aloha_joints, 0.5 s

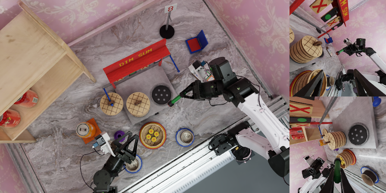R joints 1 67 52 -46 -45 39, 262 -183 202, 34 71 -61, -28 -54 -79, 14. L joints -29 61 13 44 34 -60, 226 72 207, 45 -89 -5, -40 -25 88, 65. Camera 186 39 1144, 15 -9 -98, -51 -86 0
[-0.505, 1.061, 0.232, 0.767, 0.598, -1.047, 0.69, 0.014, 1.172, 0.909, -0.804, -0.791, 0.687, 0.15]

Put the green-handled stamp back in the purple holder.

[-0.634, 1.286, 0.301, 1.132, 0.434, -1.189, 0.69, 0.253, 1.126, 0.602, 0.192, -0.955, 1.562, 0.00]
